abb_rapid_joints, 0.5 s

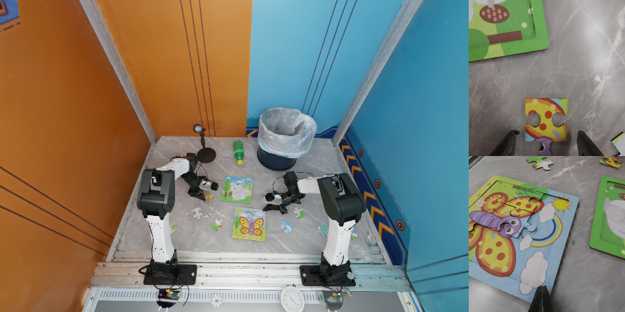R joints 14 115 57 -31 -56 -89, 271 -92 19, -20 80 -57, 97 24 0, 0. L joints -6 118 80 -56 24 101, 347 202 23, -12 -40 -91, -96 27 1, 52. Camera -122 48 897, 64 1 -77, 1 -100 -1
T_ROB_R: MoveAbsJ [14.4,115.2,57.0,-30.9,-55.5,-89.1], vmax, fine, tool0;
T_ROB_R: g_MoveTo 0.0;
T_ROB_L: MoveAbsJ [-5.6,118.3,80.0,-56.4,24.3,101.3], vmax, fine, tool0;
T_ROB_L: g_MoveTo 52.4;

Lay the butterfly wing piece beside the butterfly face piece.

T_ROB_R: MoveAbsJ [14.4,115.6,56.5,-31.4,-51.8,-89.1], vmax, fine, tool0;
T_ROB_L: MoveAbsJ [-5.5,119.3,79.0,-54.3,24.1,101.3], vmax, fine, tool0;
T_ROB_L: g_MoveTo 52.6;
